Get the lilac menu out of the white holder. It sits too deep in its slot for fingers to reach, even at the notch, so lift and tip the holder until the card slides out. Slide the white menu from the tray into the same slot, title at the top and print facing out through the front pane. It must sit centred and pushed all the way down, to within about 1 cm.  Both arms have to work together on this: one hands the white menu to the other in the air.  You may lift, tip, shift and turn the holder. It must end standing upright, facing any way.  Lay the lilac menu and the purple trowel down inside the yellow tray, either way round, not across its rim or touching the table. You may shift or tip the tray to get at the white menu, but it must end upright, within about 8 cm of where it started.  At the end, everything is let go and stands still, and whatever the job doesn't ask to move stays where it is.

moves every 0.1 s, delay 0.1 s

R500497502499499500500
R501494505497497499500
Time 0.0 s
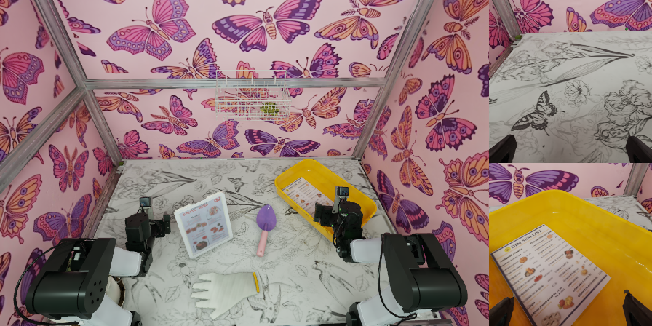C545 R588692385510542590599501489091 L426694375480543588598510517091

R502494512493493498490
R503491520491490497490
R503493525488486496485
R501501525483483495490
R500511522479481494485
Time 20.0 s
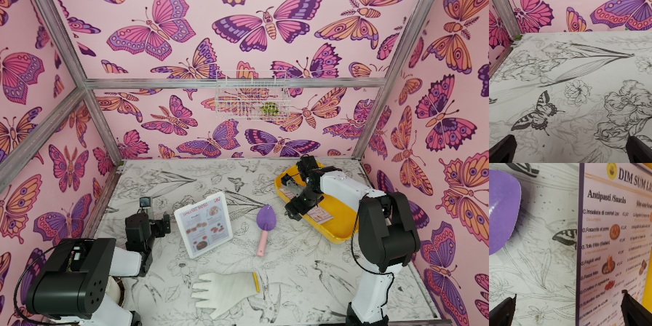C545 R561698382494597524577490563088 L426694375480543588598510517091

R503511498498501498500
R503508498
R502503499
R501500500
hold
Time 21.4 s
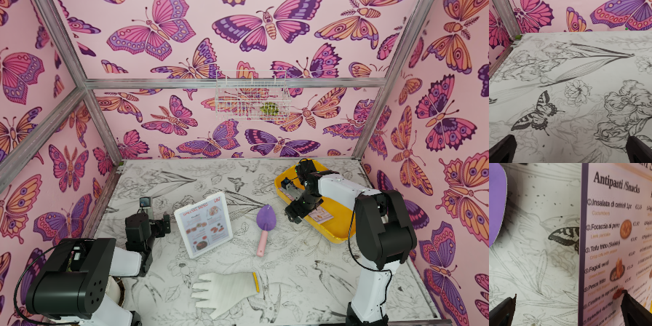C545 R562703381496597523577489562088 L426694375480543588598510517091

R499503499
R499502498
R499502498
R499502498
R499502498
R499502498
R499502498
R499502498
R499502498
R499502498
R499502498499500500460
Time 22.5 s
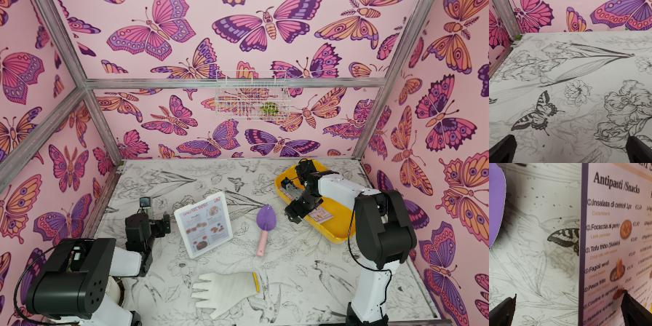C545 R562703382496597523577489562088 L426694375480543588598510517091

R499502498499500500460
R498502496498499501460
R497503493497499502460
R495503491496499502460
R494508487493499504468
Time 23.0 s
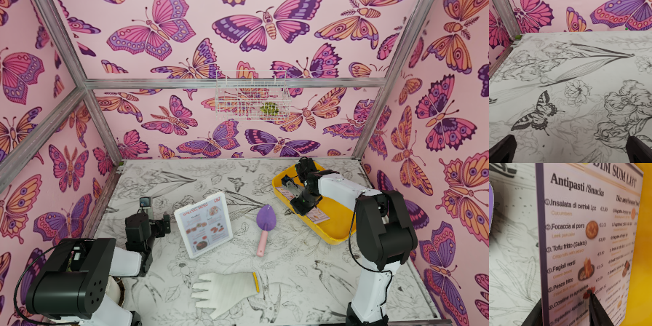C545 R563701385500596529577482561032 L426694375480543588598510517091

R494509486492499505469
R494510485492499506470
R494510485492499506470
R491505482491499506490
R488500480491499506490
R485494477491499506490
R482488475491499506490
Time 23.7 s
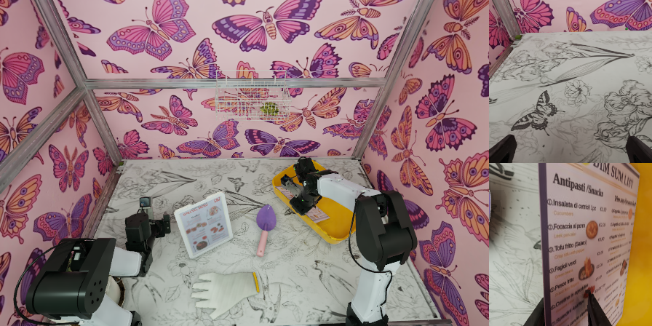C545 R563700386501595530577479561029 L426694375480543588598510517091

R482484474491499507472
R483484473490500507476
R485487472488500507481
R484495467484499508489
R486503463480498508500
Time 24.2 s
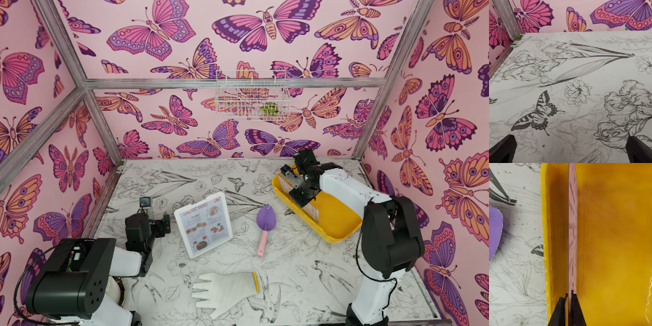C545 R562688388503592539578473557001 L426694375480543588598510517091

R491500467481496507500
R497496473483495505500
R502492480486496504500
R506486486490497504500
R508480491494497505500
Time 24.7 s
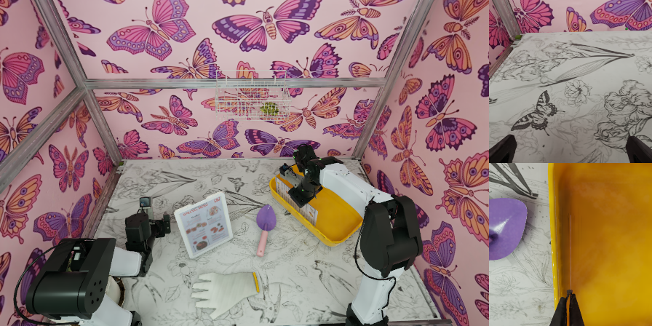C545 R559686384498596529578484560000 L426694375480543588598510517091

R510467496501498507500
R510454503508498510500
R510443508514498512500
R510432511519498513500
R507436512518498511500
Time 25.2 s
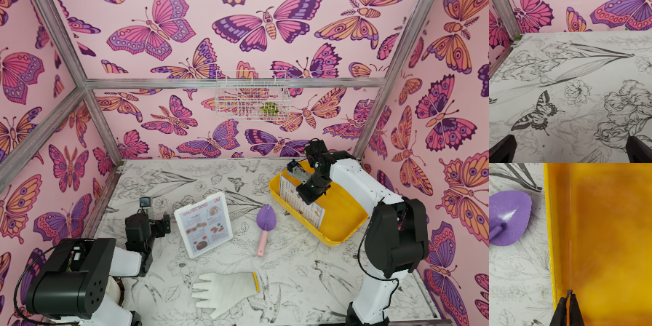C545 R563679382490596527579491560000 L426694375480543588598510517091

R504447510516497509500
R501463507511497506500
R501473504508498504500
R501475504508498503500
R502475504508499502500
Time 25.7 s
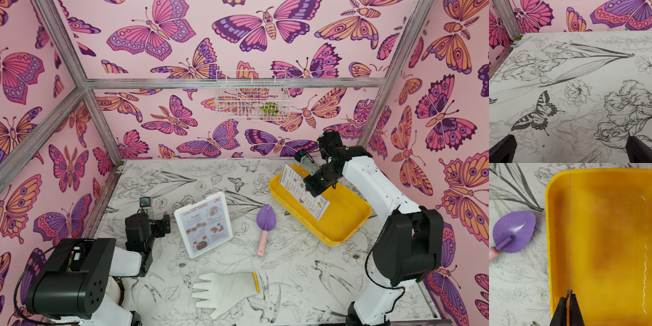C545 R564670384482592535579493560000 L426694375480543588598510517091

R503475505508499502500
R503475505508499501500
R503475505508499501500
R503475505508499501500
R503475505508499501500
R503475505508499501500
R503478504507500501500
R502484502505500501500
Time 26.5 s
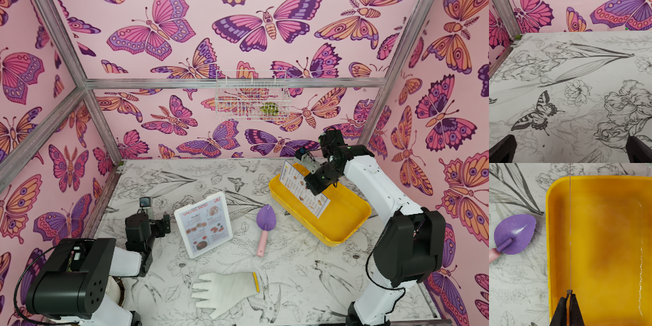C545 R564667385481591538579491561000 L426694375480543588598510517091

R501493501
hold
hold
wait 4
R498497499501498501500 L500491500
R496494497501496502500 L500482500
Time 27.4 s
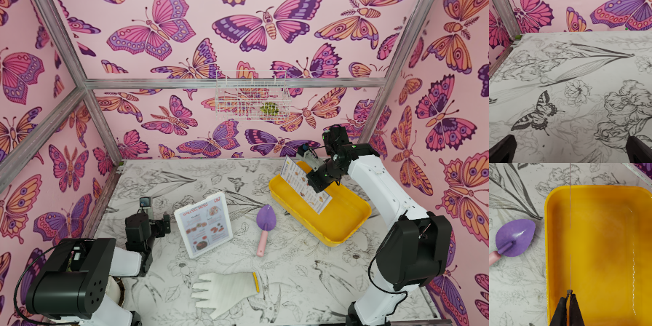C545 R565664386480589541579490561000 L426694375480543588598510517091

R491487492503491504500 L502468501500504501500
R488480488505487505500 L503456503500508501500
R490481489505489504500 L504468503499508501500
R487477486506486506500 L506478500495513503500
R484476483505483507500 L510488498491519504500
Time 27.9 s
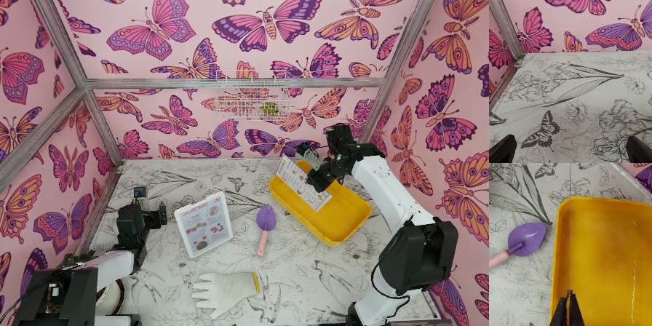C545 R562659384472586542572490568000 L426680376485538591599509513091

R481476479506480508500 L512482499492524505500
R478474476507478509500 L516470501495528505500
R476479472508477510500 L519469500495530505500
R475485469508476510500 L521472498494531505500
R475497465507476510500 L521474496494531505500
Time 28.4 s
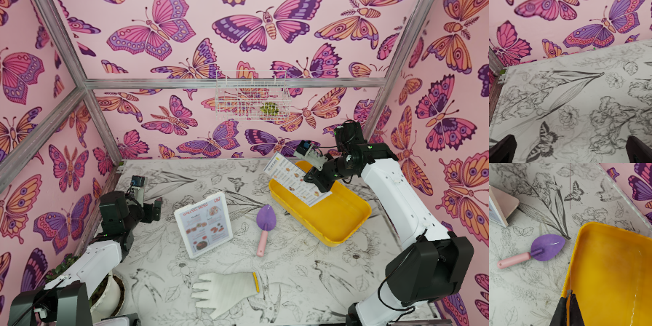C545 R555649377454578542556489582000 L427670378505544590598514487091

R474505464506476510500 L522474495494531505500
R472511464507476510500 L524475493494531505500
R470513464508476511500 L525478492493532504500
R469514462509476511500 L528482488493531504500
R467513461510476512500 L530483485493531504500
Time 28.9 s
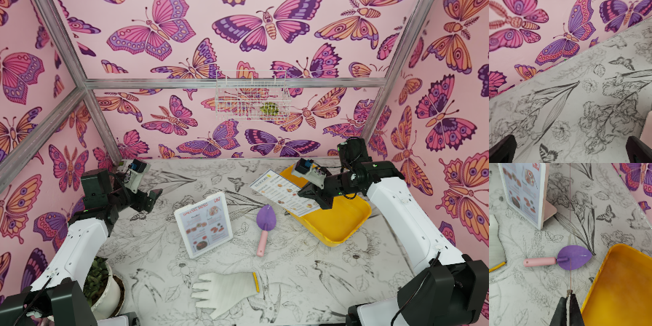C545 R548652364436569533534487593000 L432656379531548582587520455091

R469511465510477511500 L536483481493531504493
R472510469509480511500 L540482479494530503493
R478507478507484509500 L545485476494529503490
R483506483505488507500 L549487474494528503493
R488503488503491505500 L539492477494522502500
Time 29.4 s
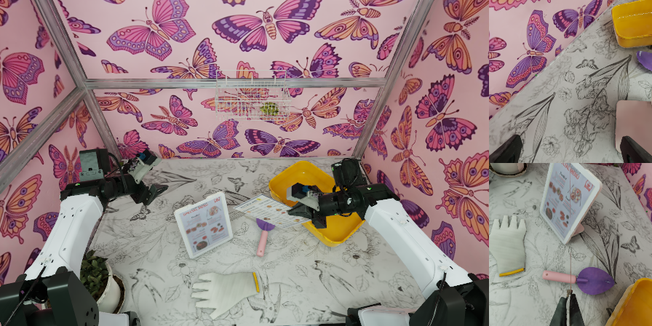C545 R539656352422559523513480597000 L444647377552554566566524429080

R491503491502494503500 L537492477495521501493
R493504492500496502500 L538491477495520501494
R494505493499497502500 L538490479496519501500
R495506493498497502500 L540487478496520501493
R495507493498497501500 L539487477496520502493
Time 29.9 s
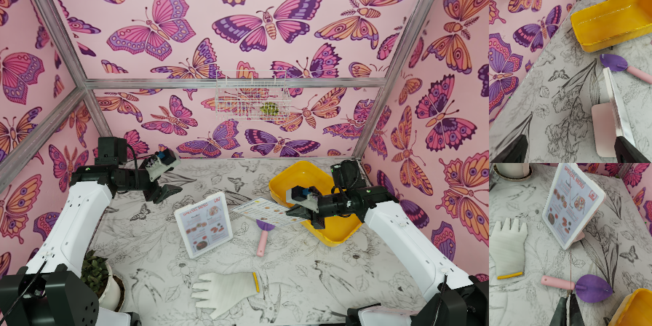C545 R538655351420556522510476597000 L459642371564558551545525414071

R495507493497497501500 L536488479496518502500
R496507493497498501500 L537488477496519502493
R496507493497498501500 L537488476495519502493
R496507493497498501500 L534490478495518502500
R496507493497498501500 L534490477495518503493
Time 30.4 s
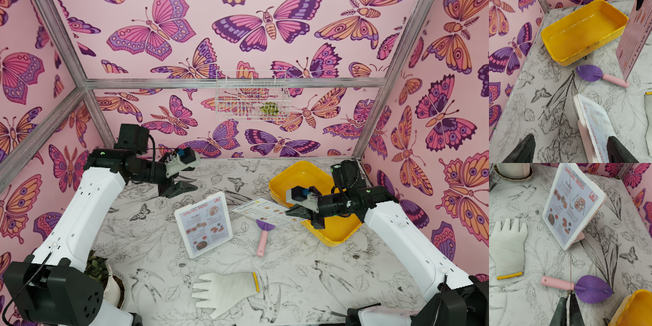C545 R538655351420555522510476597000 L475635366572561533521527406059

R496507493497498501500 L533491477495518503493
R496507493497498501500 L531491478495517503500
R496507493497498501500 L527498481495513503500
R496507493497498501500 L522503484494510503500
R496506494498498501500 L519506487495507502500
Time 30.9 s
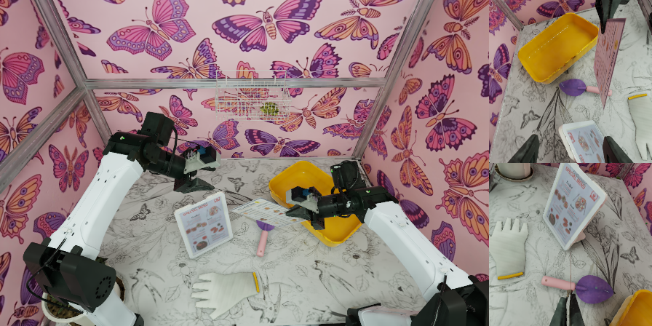C545 R538656351420555521509477597000 L487631362575564519503526403053

R497503496 L515505491496506502500
R498500498 L511504493496504501500
L509504495497503501500
L508506496497502501500
L508507497497501501500
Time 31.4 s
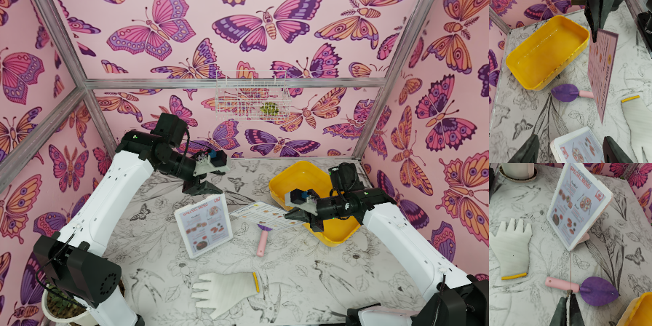C545 R537657350419555519508478597000 L493633359575565513496524403053

L508508498
L508510499497500500500
L506510499496500500500
L504508498496500500500
L503504498497500500500
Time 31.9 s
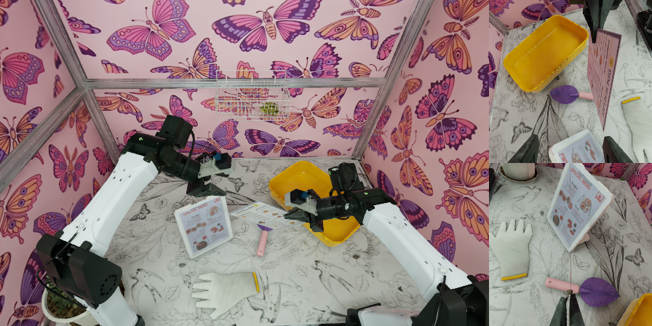C545 R537656350419555519508478597000 L495634360574565513495525403053

L503504497497500500500
L502505497496500500500
L502505497496500500500
L501505496496500500500
L501505496496500500500
L501505496496500500500
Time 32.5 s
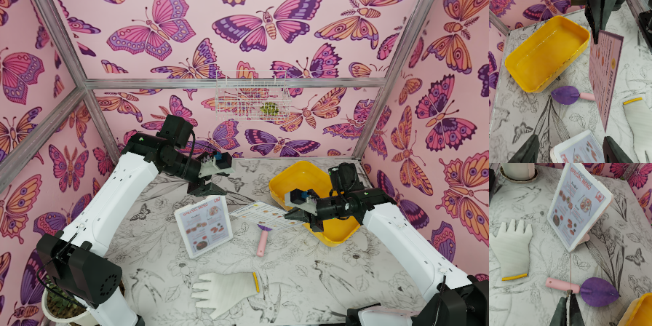C545 R537656350419555519508478597000 L495634360574565514496525403053

L501504496497500500500
L501504496497500500500
L501503496497500500500
L501502496497500500500
L501502496497500500500
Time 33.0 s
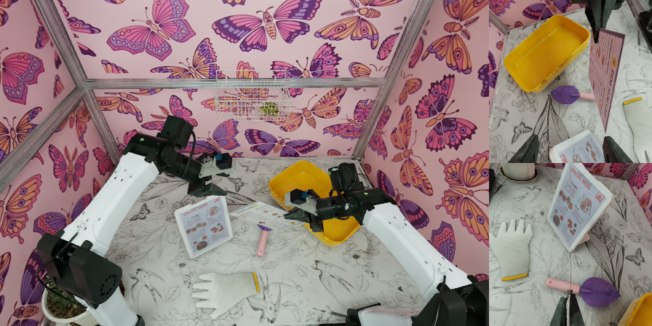C545 R537657350419555519508478597000 L495635360574565514496525403053

L501502496497501500500
L501502496497501500500
L501502496497501500500
L501502495497501500500
L501502496497501500500
L506506490497501499493
L510510484497501499493
L516516474498501498491
L518511471501500496494
L514501478503499495500
L514497488504498495500
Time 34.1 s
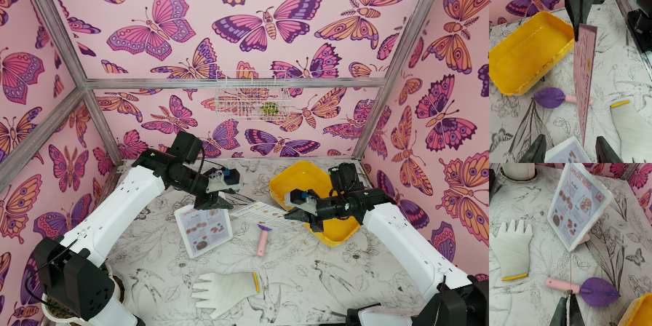C545 R537657350419555519508478597000 L500643352574566508493519402041

L514500494504498495500
L512505495502498497500
L511504496501498498500
L510499500502498497500
L509499500502498498500
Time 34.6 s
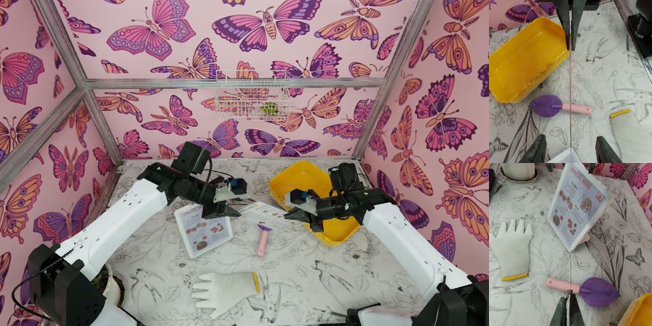C545 R537657350419555519508478597000 L505646349576564510495522403041

L506499499
L506499499
L506501499
L507503499
L506503499
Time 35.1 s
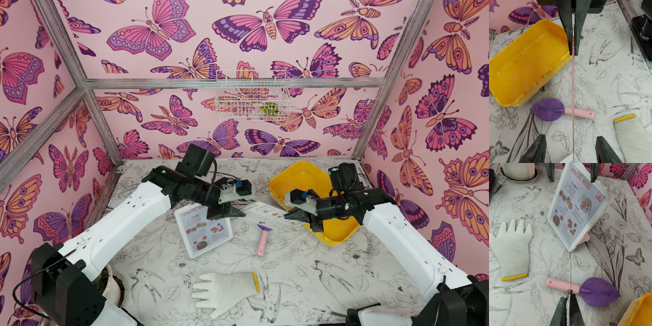C545 R537657350419555519508478597000 L508647349576563512496523403041

L504502500500500499460
L502501500500500499460
L502502499499500499482
L501502499
L501502499
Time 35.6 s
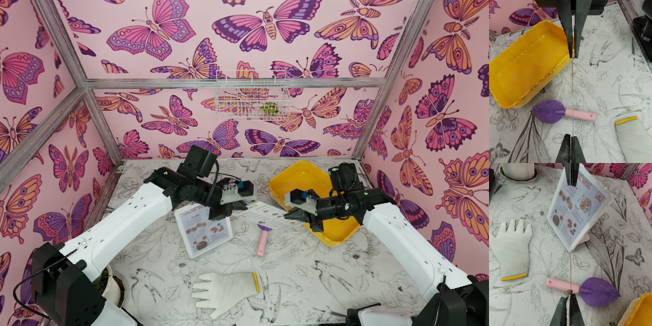C545 R537657350419555519508478597000 L509647349577563512496524403000

L501502499
L501502499
L501502499
L501502499
L501501499
L501501499
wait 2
R500499500500500500530
R500499500500500500530
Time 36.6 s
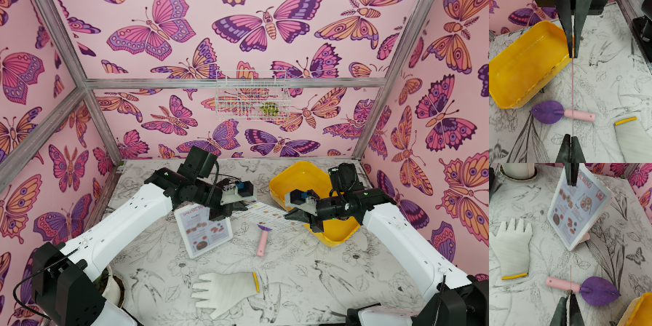C545 R537657349419555519508478597010 L509648349577563512496524403000

R500499500500500500520
hold
hold
hold
R508495499
R515490498
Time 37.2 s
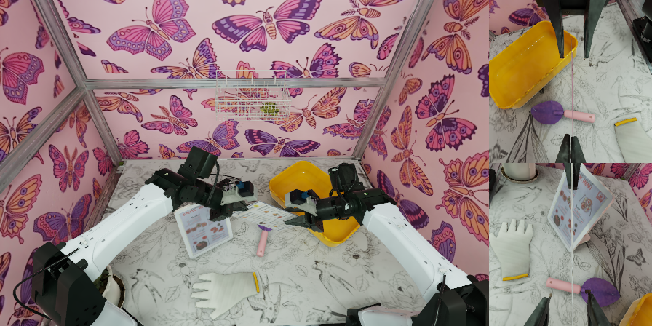C545 R537657349419555518508479597029 L509648349577562512496523403000

R526481496
R535474495
R529480493
R521485502497497504500 L496492499
R516488513493497508500 L492485499
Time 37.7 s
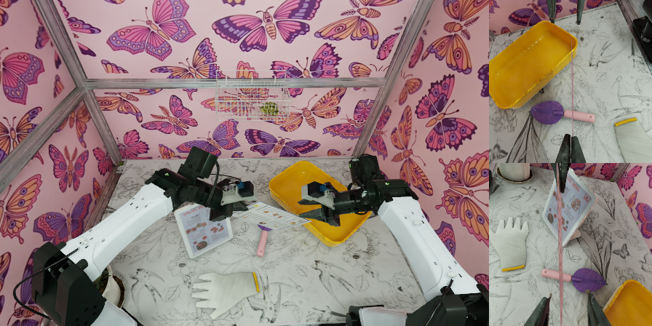C545 R547647350419554522509475596030 L509648349577563512496523403000

R513490517493498508500 L491483499
R508490524494498510500 L487478498500498498500
R501489526494498512500 L481478496498497497500
R501488536494499514500 L477475494496496496500
R502492528494500511500 L483478494497497496500
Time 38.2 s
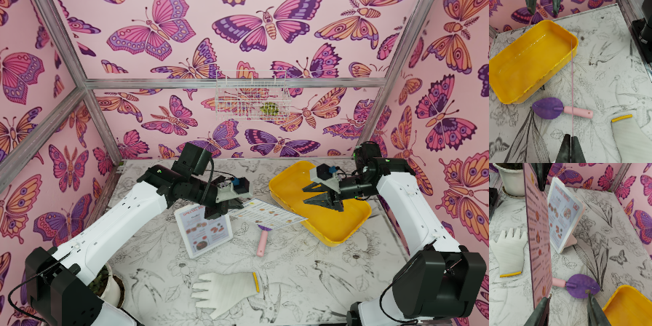C545 R549644362412545517510483598030 L504643349577563513500521402000

R492501523492498510505 L484485493494495495500
R482509520490495509505 L483492491491493493500
R475515523489494510500 L479497491489490492500
R469523519488492508505 L479500491488489492500
R468526513489493506505 L482498493489490491500
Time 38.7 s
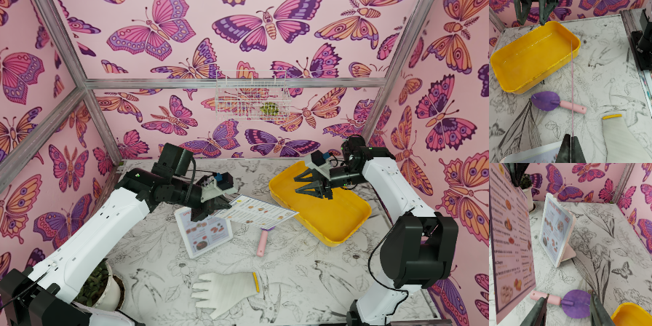C545 R543647370408537508506493600035 L497640346579560516510514401000

R467526509491493504500 L483498495489490491500
R476519507494495503500 L488498497492492492500
R477524506492495503505 L488498496492492492500
R475529506490494502505 L486497496492492492500
R469535506489493502500 L482498496490490491500
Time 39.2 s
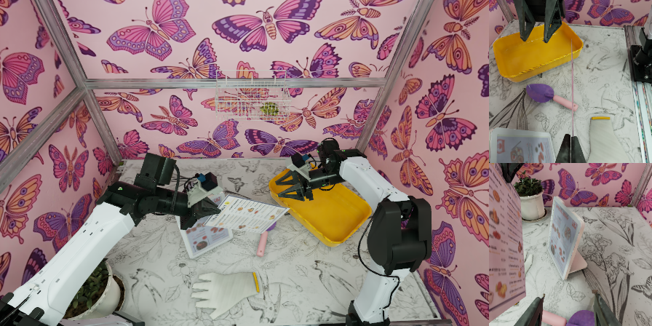C545 R531654371406533496496502600042 L490641343581556520523502403000

R476529505491494502500 L487497497492493492500
R476525506492495502505 L488498496492493492500
R475523507492494503505 L487499495492492492500
R469527508492493503500 L483500495490490492500
R475524505492494502500 L487498496493493493500
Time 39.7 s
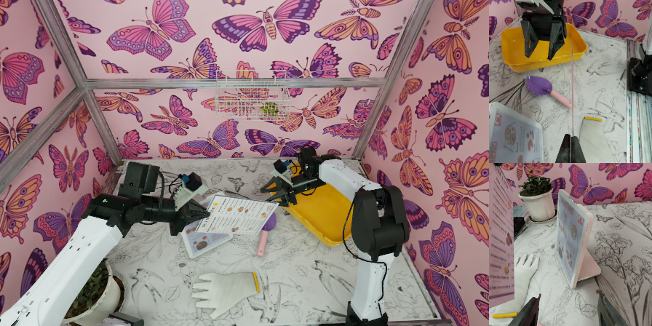C545 R520665372406530483487512598047 L484642341582552525535489407000

R476526504492494502505 L487497496492493492500
R475525506492494502505 L486500495490492492500
R469529507491493502500 L482501494489490491500
R468535502489493502500 L480499493487488490500
R471538500489493501500 L478498492485487488500
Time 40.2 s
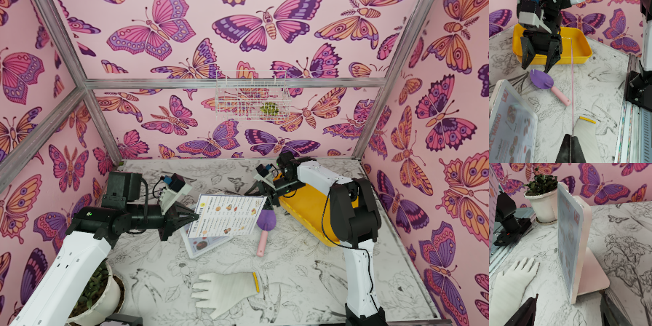C545 R508675373408526472476519595052 L477641339582547532546478414000

R481534500492496501500 L479497493483486487500
R489530501495499501500 L481496493481486487500
R496520499496500500500 L484493495480486486500
R499514500497501500500 L486492497479485486500
R500510500 L488490499479485486500
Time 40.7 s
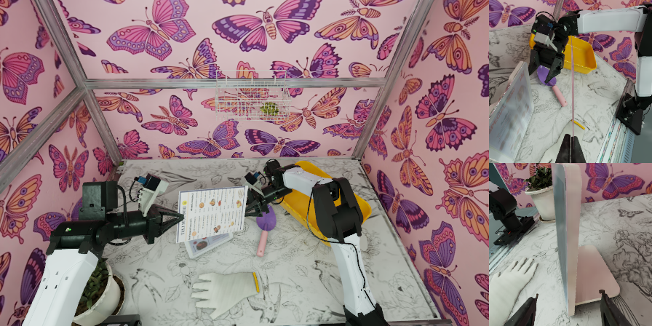C545 R501685372409524466472525593052 L468639337580542542558457431000

R500510499497500499500 L490487501480485486500
R501509498496500499500 L490484503480484486500
R501509498496500499500 L490480504481484486500
R501509498496500499500 L490477506482483486500
R501509498496500499500 L490477506483483486500
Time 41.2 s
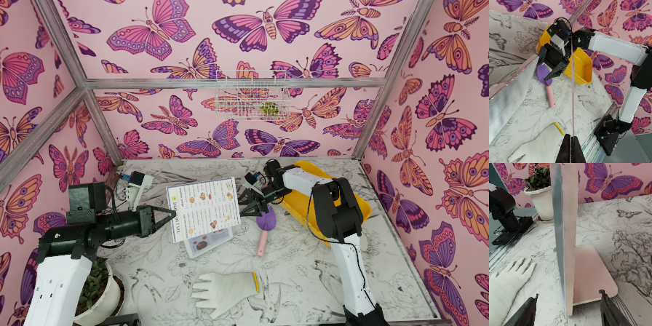C545 R501685373409523466472524593052 L464635338578540548561434457000

R501509498496500499500 L489478507482482487500
R501509498496500499500 L487478509482481488500
R501509498496500499500 L487478510482481488500
R501508498497500499500 L486481510481480488500
R501506498 L486484511480480488500
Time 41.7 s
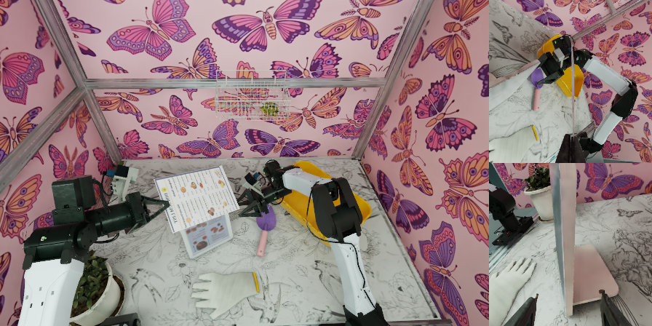C545 R501686373409523466472525593052 L462627339574538556555418484000

R501502498 L485485511480480488500
R501501498 L485485511481480489500
R501501498 L486488510482482490500
R501501498 L487491509485485492500
R501502498 L489493508487487493500
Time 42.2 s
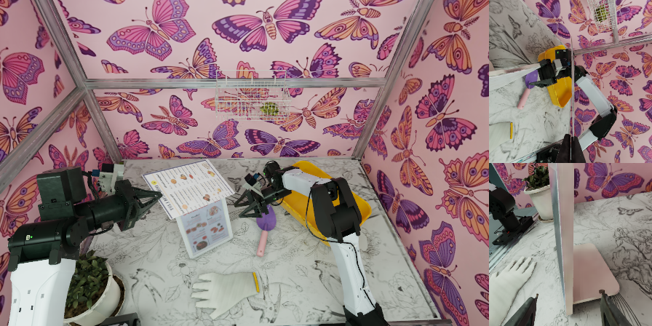C545 R501687373409523466472526592052 L458620341567540562543411511000

L489493507489488494500
L490493507490488495500
L490493507491489496500
L491494507492490496500
L492495506492491496500
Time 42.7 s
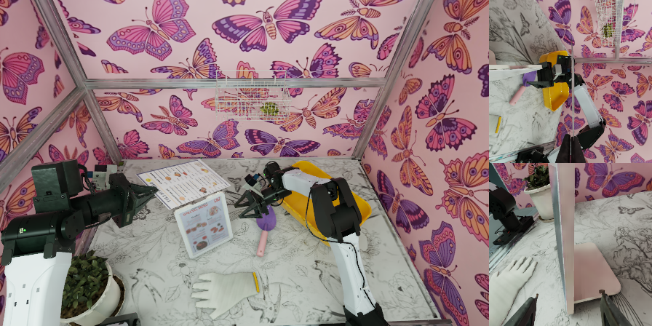C545 R501687372409523466472527592052 L456617343563544564533410529000

L493496505495493498500
L494497504497495499500
L495498504498497500500
L496498504
L496498504
